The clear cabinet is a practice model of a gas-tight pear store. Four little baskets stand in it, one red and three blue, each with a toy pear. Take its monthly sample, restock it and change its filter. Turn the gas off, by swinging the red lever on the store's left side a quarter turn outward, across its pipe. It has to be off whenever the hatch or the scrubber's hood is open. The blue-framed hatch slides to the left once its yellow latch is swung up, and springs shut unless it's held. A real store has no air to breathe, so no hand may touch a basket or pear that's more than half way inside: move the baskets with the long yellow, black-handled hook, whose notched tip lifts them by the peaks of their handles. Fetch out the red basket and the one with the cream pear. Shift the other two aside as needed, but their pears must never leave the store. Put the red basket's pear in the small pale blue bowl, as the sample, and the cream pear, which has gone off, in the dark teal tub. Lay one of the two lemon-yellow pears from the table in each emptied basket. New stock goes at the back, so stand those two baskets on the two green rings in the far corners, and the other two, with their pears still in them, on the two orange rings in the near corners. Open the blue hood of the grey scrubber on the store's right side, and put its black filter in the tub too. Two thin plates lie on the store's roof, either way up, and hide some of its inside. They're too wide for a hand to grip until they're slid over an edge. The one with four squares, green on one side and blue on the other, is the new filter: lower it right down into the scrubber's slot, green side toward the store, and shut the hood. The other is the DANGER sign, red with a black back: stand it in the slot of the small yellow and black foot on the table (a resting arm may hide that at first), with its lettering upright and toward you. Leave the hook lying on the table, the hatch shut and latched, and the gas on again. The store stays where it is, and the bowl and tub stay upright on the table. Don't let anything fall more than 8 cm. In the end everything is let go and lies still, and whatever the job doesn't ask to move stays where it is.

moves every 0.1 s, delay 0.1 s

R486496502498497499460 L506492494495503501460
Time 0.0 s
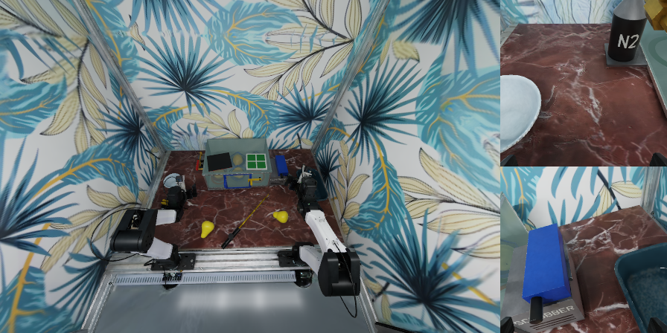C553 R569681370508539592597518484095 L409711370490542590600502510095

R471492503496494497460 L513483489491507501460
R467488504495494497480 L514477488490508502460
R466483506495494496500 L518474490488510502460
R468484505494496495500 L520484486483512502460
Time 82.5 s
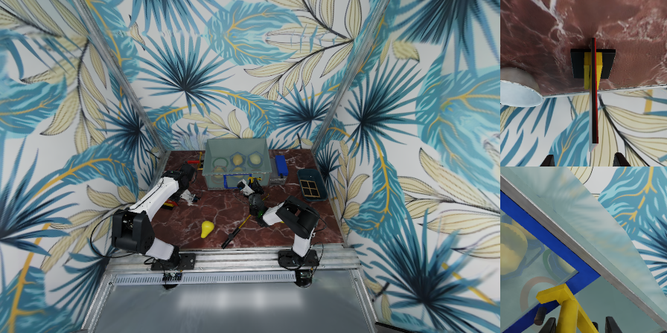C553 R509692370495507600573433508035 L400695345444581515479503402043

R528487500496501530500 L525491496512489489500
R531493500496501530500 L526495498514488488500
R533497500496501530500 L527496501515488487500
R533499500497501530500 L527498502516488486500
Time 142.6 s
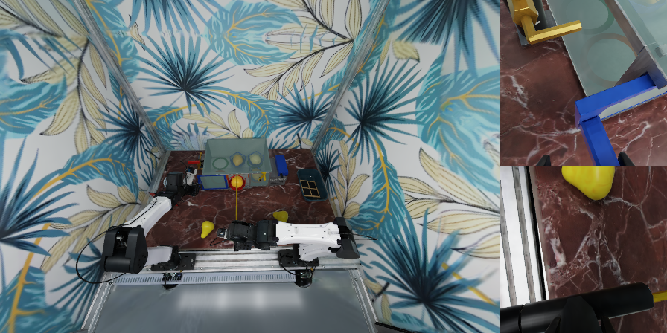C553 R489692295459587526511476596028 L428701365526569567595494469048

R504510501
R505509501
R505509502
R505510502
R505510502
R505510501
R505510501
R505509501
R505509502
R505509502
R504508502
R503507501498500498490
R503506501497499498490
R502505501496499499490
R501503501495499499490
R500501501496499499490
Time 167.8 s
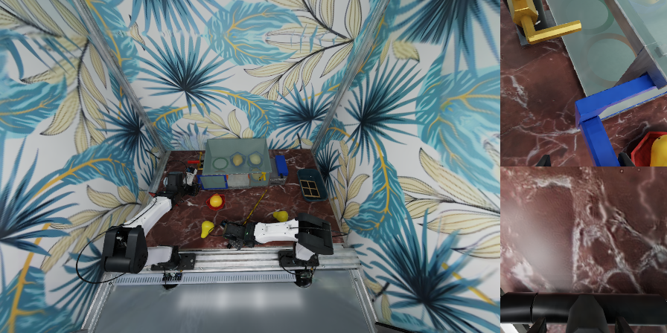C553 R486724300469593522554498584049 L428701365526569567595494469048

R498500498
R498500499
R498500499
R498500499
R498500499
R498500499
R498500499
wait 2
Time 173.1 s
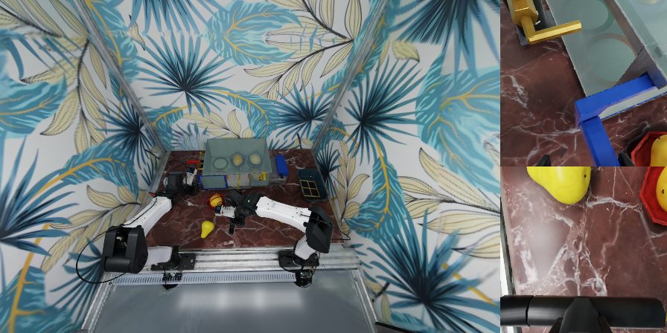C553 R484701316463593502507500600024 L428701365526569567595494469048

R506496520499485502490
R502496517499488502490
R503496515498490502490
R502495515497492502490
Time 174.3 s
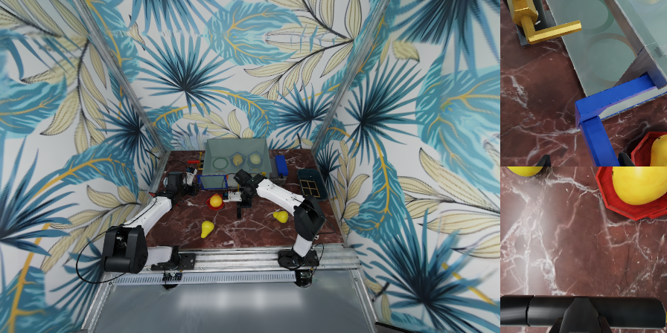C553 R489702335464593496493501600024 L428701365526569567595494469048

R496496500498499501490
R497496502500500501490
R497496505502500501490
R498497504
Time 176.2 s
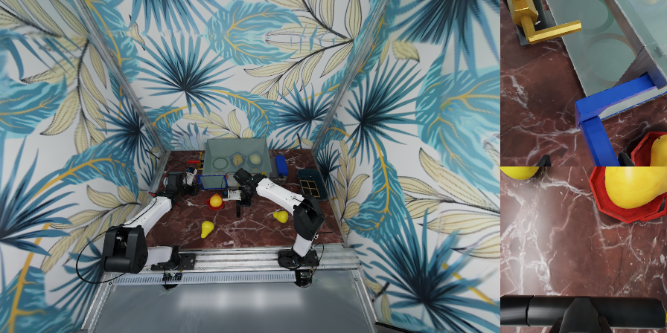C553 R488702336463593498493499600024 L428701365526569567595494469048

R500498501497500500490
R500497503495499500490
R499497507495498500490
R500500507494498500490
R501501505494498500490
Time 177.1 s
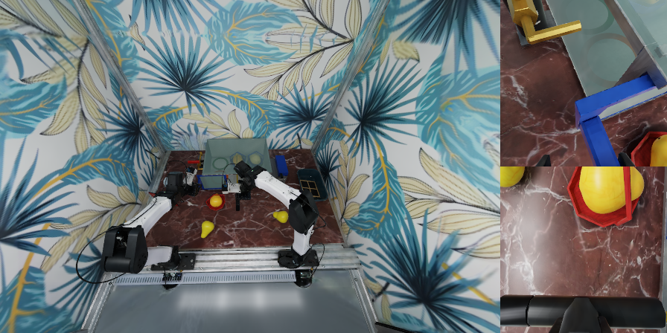C553 R487698345462592497493500600024 L428701365526569567595494469048

R505494500498500497490
R505483496502500498490
R506474494505500499490
R504470497508501499490
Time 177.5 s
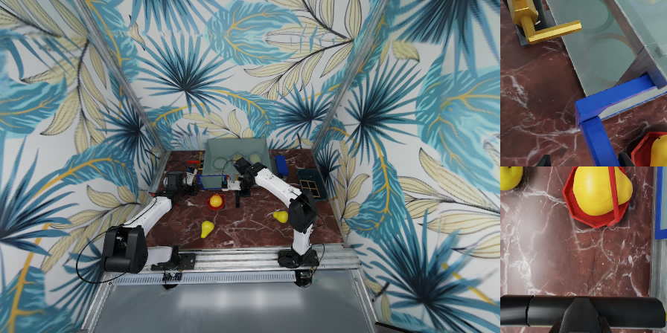C553 R487695346462593498493499600024 L428701365526569567595494469048

R503464501511502500490
R500469502510502501490
R500476501508502501490
R501487499504501501490
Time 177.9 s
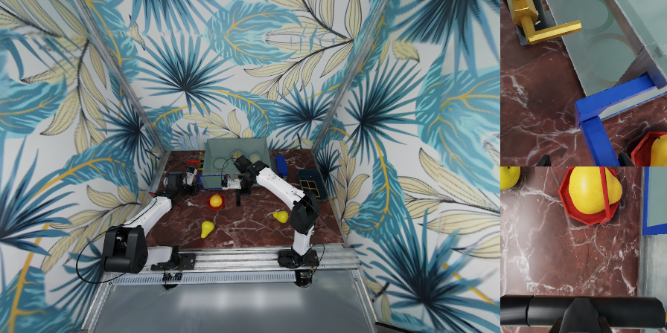C553 R488689347463593503493494600024 L428701365526569567595494469048

R501493497501501500490
R500496497500501500490
R499498497499500501490
R499500497498500501490
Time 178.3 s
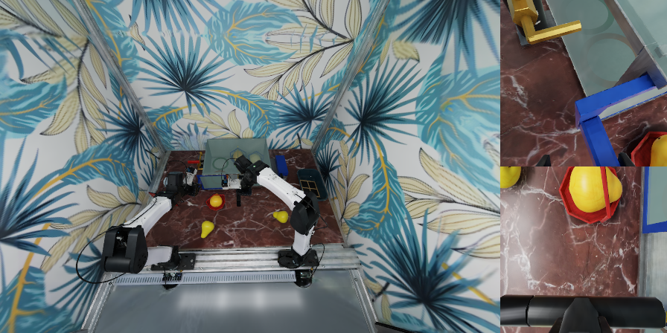C553 R489689346464593503494494600024 L428701365526569567595494469048

R498500497
R498500498
R497500498
R498500499
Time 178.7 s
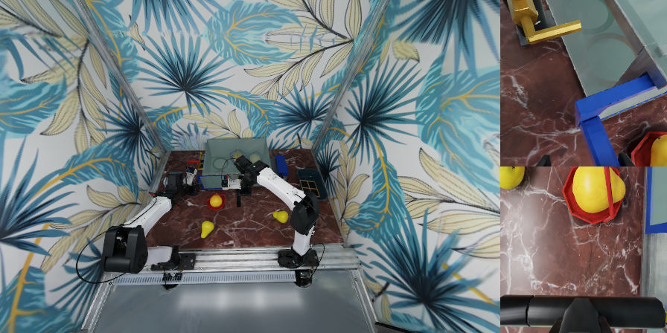C553 R489689346464593502493496600024 L428701365526569567595494469048

R497500499
R498500499
R497500499
R498500499
R498500499
R497500499
R497500499
R497500499
R498500499
R505498491500496501490
R512497484500491501490
R521497475500483501490
R529493470501477502490
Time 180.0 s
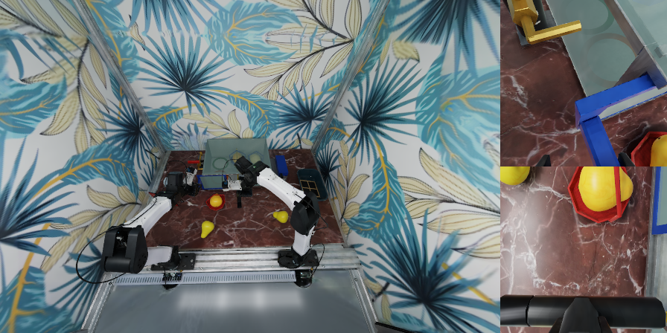C553 R490691344464593499489497599024 L428701365526569567595494469048

R531490471501473503490
R531490473501471504490
R528491477501471504490
R526492479500470503490
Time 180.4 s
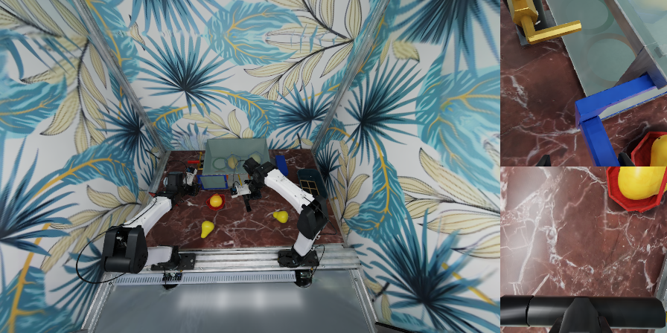C553 R500689338465593491468497595024 L428701365526569567595494469048

R522495484499470503490
R519498489497470502490
R516497493497471503490
R513499494496474502490
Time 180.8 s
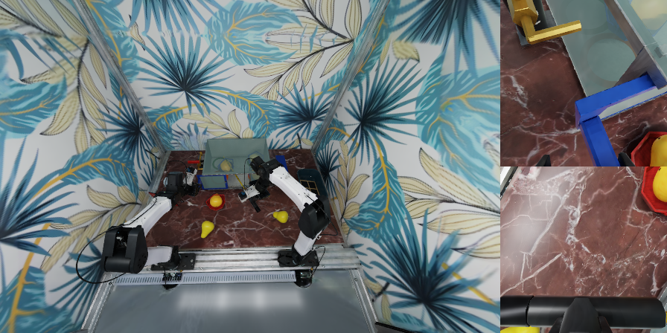C553 R507688337468593483445496583024 L428701365526569567595494469048

R511500491495478502490
R508501490496485501490
R504503492497491501490
R502505494498495500490
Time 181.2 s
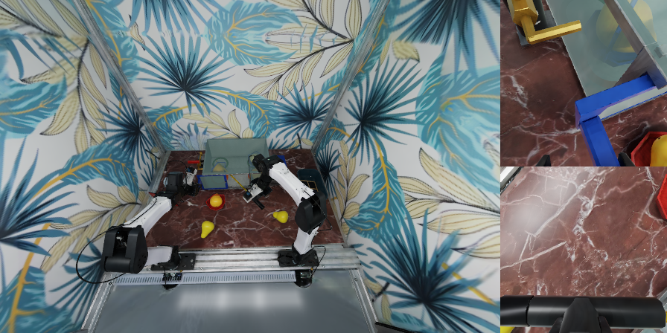C553 R510689339471593478431495572024 L428701365526569567595494469048

R502507496498497499490
R502509497
R502509496
R503508495497499498490
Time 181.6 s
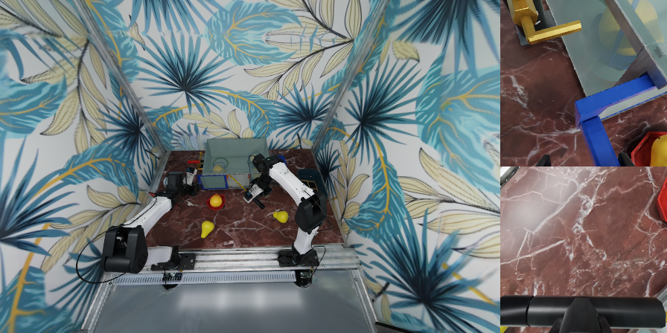C553 R510689339471593478429494570024 L428701365526569567595494469048

R503507494497499498490
R503507493497499498490
R503507493496499498490
R503506492496500499490
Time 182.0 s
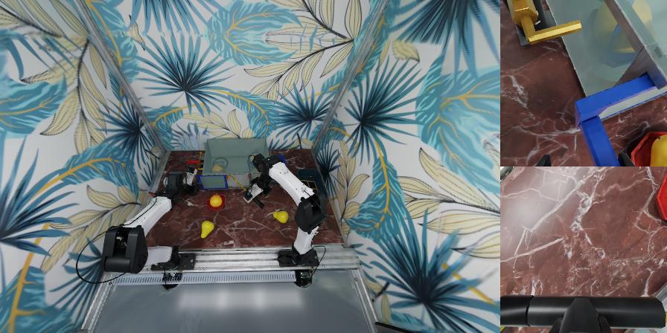C553 R510689340471593479429493570024 L428701365526569567595494469048

R502506492496500499490
R502506492496499499490
R502505492496499499490
R502505492496500499490
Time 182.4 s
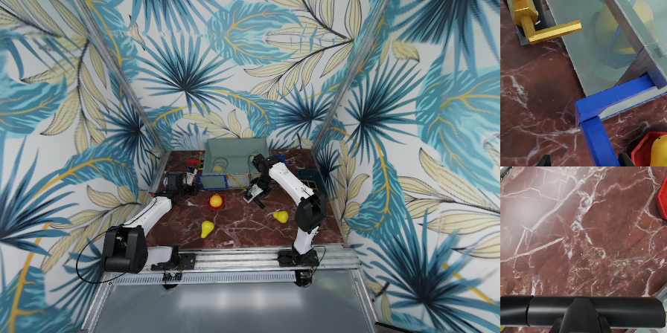C553 R510690340471593479429493570024 L428701365526569567595494469048

R502505492496500499490
R502505492496499499490
R502505492496499499490
R502505492496500499490
R503505492496500499490
R502505492496499499490
R502505492496499499490
R503505492496499499490
R502505492496499499490
R502505492496499499490
R502505492496500499490
R502505492496500499490
R502505492496500499490
R503505492496500499490
R503505492496500499490
R500510491495499499490
R498515490494499499490
R498515491495499499490
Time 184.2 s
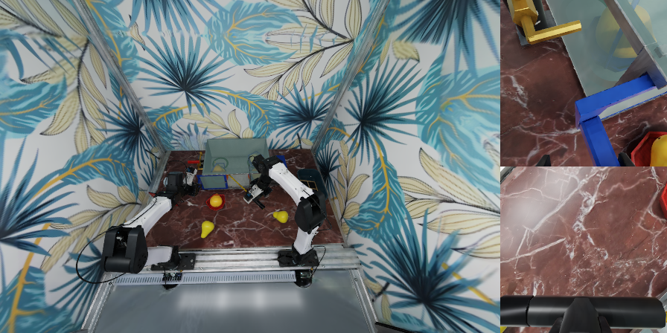C553 R511691339472593478429495570024 L428701365526569567595494469048

R498516493495499499490
R499514496496500499490
R499514496497500499490
R500514496497500499490
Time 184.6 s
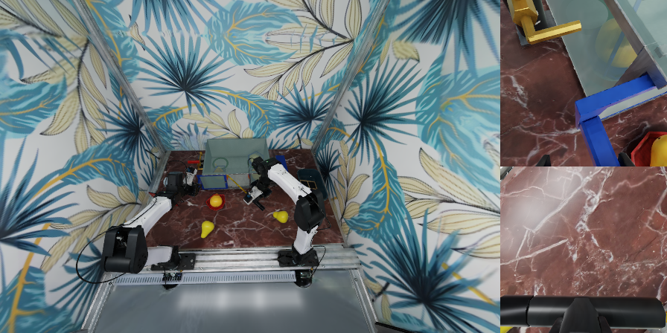C553 R511695339473593476428497570024 L428701365526569567595494469048

R501513496497500498490
R502513496497500498490
R503514495496500498490
R504514493495500497490
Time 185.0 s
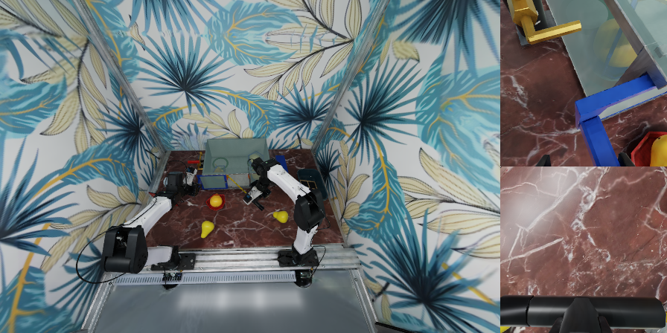C553 R510697340472593478429495570024 L428701365526569567595494469048

R503511493495500497490
R503508492495500497490
R504507490495500497490
R504507490495500497490
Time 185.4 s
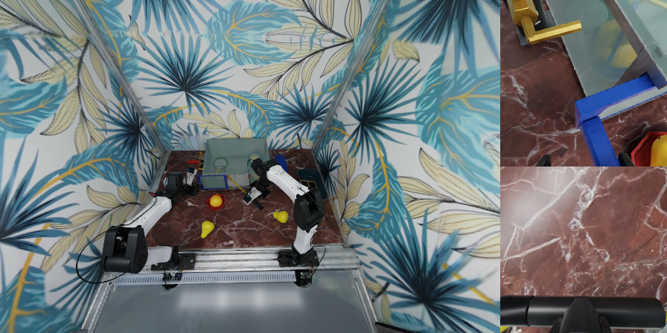C553 R510699341472593478428495570024 L428701365526569567595494469048

R504507490495500497490
R505506490495500497490
R505506490495500497490
R504506490495500497490
R504506490495500497490
R504506490495500497490
R505506490495500497490
R504506490495500497490
R504506490495500497490
R504506489495500497490
R505506490495500497490
R505506490495500497490
R505506490495500497490
R504506489495500497490
R504506489495500497490
R505505489495500497490
R505505489495500497490
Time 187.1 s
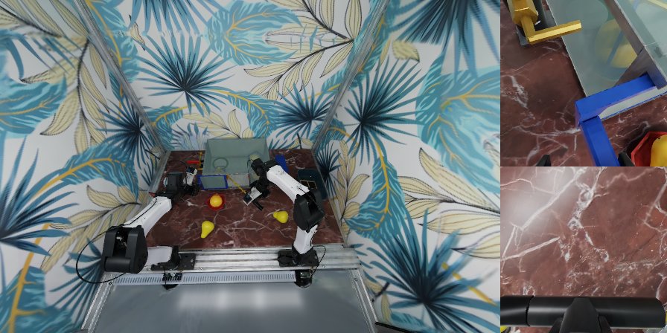C553 R510699341472593478428495570024 L428701365526569567595494469048

R505505489495500497490
R505505489495500497490
R505505489495500497490
R505505489495500497490
R504504490495500497490
R504502493496500498490
R503501494497500498490
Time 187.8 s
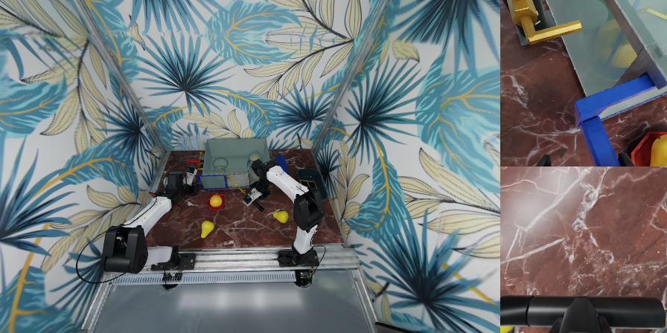C553 R510700340473593476428497570024 L428701365526569567595494469048

R503501495497500498490
R502501495497500498490
R503501496497500498490
R502501496497500498490
R502501497
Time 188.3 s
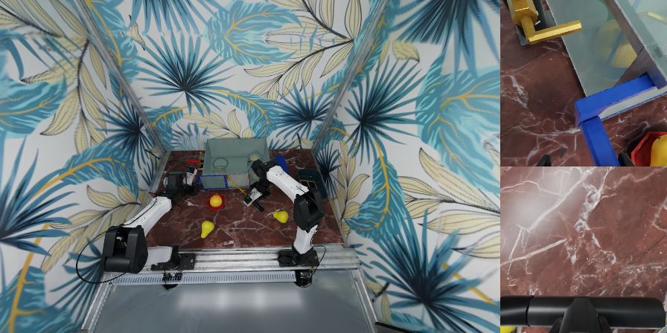C553 R511700339473593476428498570024 L428701365526569567595494469048

R502501497
R502501497
R501500498
R501500497
R511497492502500501490
R520494487505500502490
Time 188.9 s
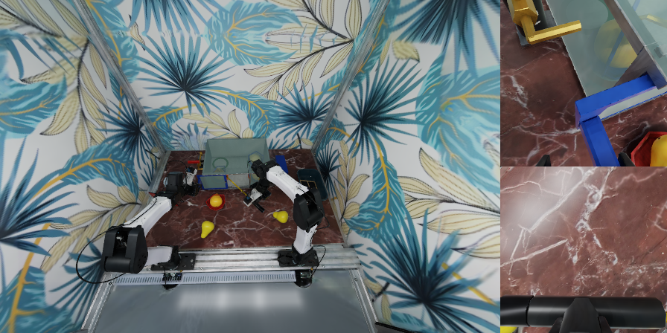C553 R511700339474593475428499570024 L428701365526569567595494469048

R520492476504504504490
R514486473504508505490
R494484475502515506490
R478486476499522507490
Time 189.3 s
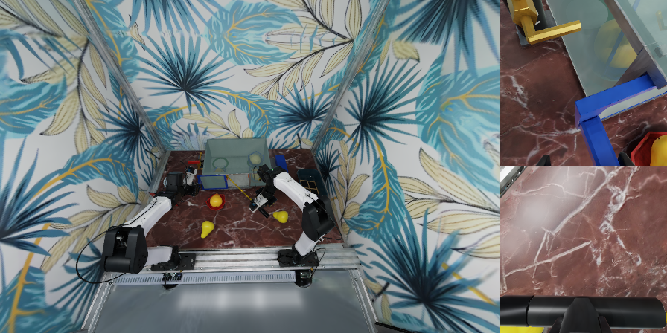C553 R518700330472593477431497572024 L428701365526569567595494469048

R468487482498526506490
R465487485498529506490
R465486494499531505490
R466486500500533504490
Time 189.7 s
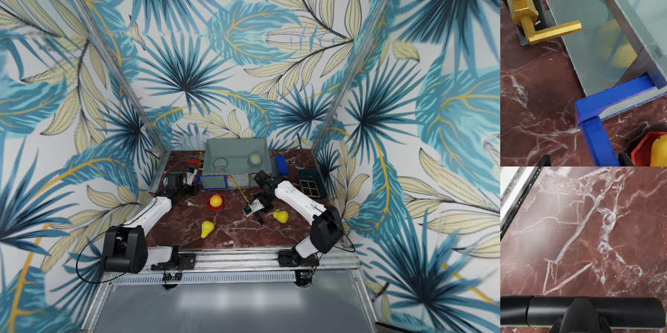C553 R511698323466593483447496585024 L428701365526569567595494469048

R460486508500533504490
R457486515500532504490
R465487517501525504490
R463485522502525505490
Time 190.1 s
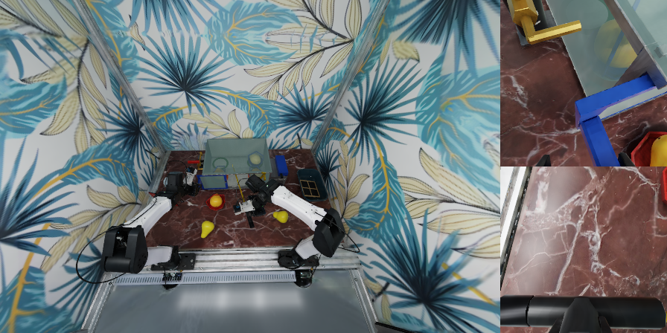C553 R501696321463592490471499596024 L428701365526569567595494469048

R461484523502527505490
R456483525502529505490
R453481529502530506490
R453482535502531506490
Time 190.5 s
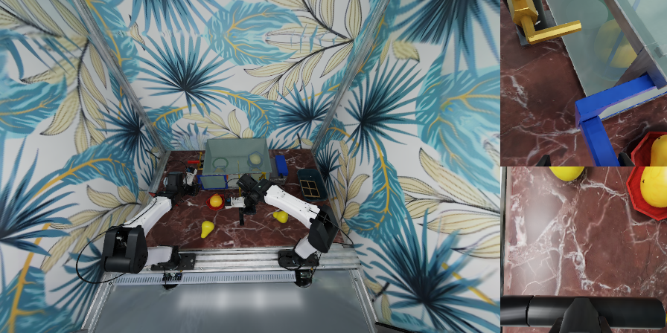C553 R491694324461592497494501600024 L428701365526569567595494469048

R454483539502531506490
R456485543502530507490
R458487545502529507490
R468488537503523507490
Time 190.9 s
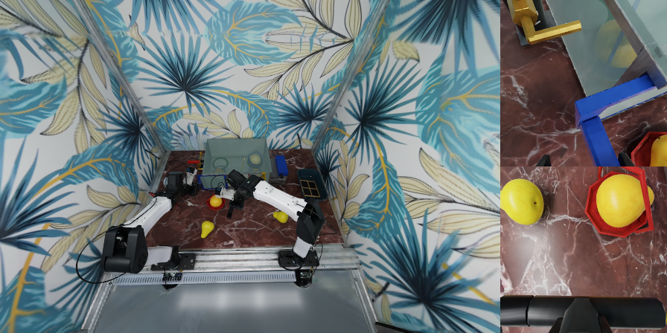C553 R480692333461592505521503598024 L428701365526569567595494469048

R476490537503520505490
R483492536503518504490
R485492538503517504490
R489494532503514503490
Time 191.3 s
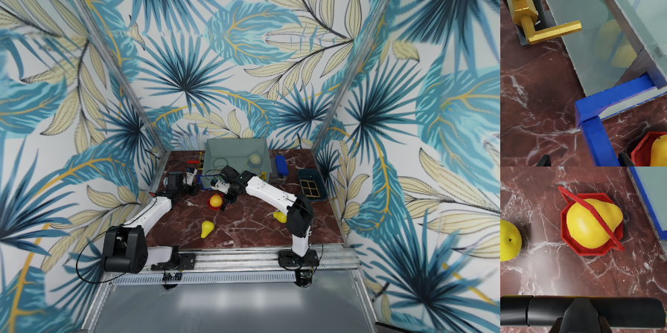C553 R473693341462592511537504593024 L428701365526569567595494469048

R496497526502509502490
R499498520502504502490
R500499516501501502490
R499499514
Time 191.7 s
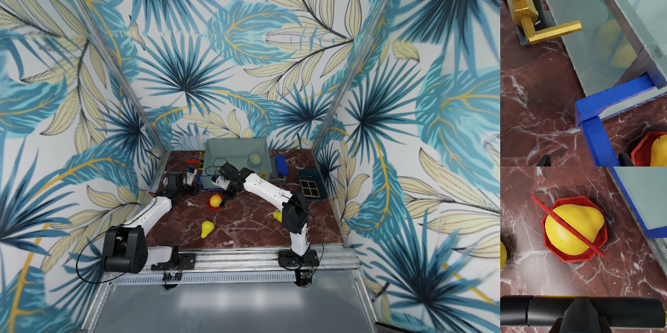C553 R474695346464593512544505589024 L428701365526569567595494469048

R496499512501498503490
R494497510502498503490
R493496509503498503490
R492494509503498504490
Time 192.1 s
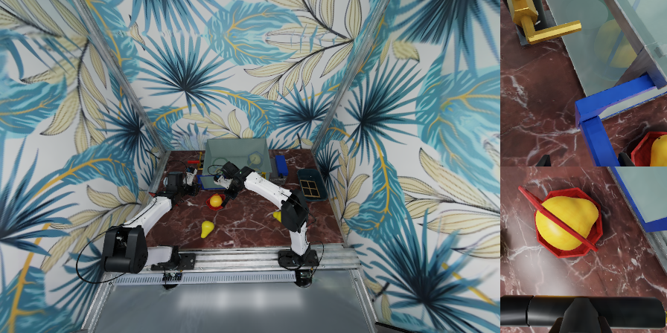C553 R476697347466593510544507589024 L428701365526569567595494469048

R494493507503500503490
R496494506502501502490
R496494506502501502490
R495494507502501503490
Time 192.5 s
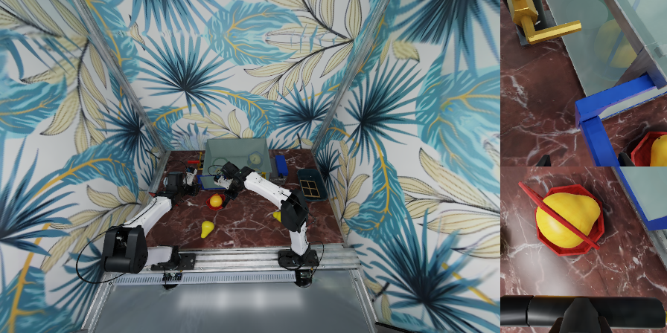C553 R476697347466594508544508590024 L428701365526569567595494469048

R494493508503501503490
R493493509503501503490
R493493509503501503490
R493493509503501504490
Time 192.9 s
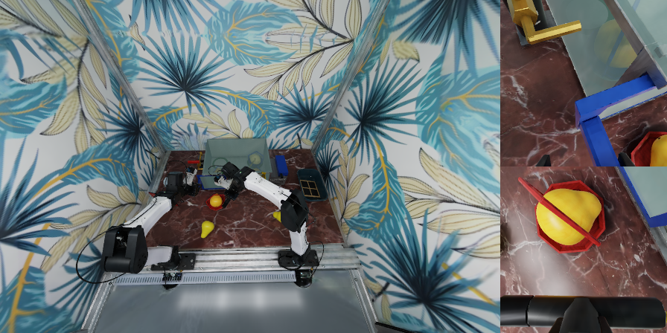C553 R476698346467594508544508590024 L428701365526569567595494469048

R492492510504501504490
R492493510504501504490
R492493510504501504490
R492493510504501504490
R492493510504501504490
R492492510504501504490
R493493509504501504490
R494493508503501503490
R495494507503501503490
